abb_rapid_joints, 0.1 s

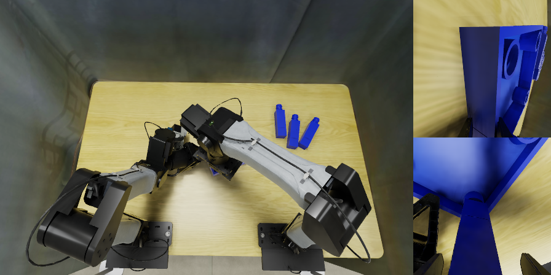R joints 48 100 78 -73 -2 83, 194 -5 106, -9 -3 -100, -57 -82 7, 74. L joints -19 90 18 25 36 -56, 250 38 23, 33 -74 -58, 20 -54 81, 23. Camera 39 25 781, 33 1 -94, 1 -100 0
T_ROB_R: MoveAbsJ [47.8,100.0,78.3,-72.8,-2.5,82.7], vmax, fine, tool0;
T_ROB_R: g_MoveTo 74.3;
T_ROB_L: MoveAbsJ [-18.9,89.6,18.4,25.1,36.5,-56.3], vmax, fine, tool0;
T_ROB_L: g_MoveTo 23.2;

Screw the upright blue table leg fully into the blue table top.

T_ROB_R: MoveAbsJ [47.3,98.4,80.5,-72.9,0.2,82.8], vmax, fine, tool0;
T_ROB_R: g_MoveTo 73.9;
T_ROB_L: MoveAbsJ [-19.4,90.6,17.8,24.0,34.7,-55.9], vmax, fine, tool0;
T_ROB_L: g_MoveTo 21.8;
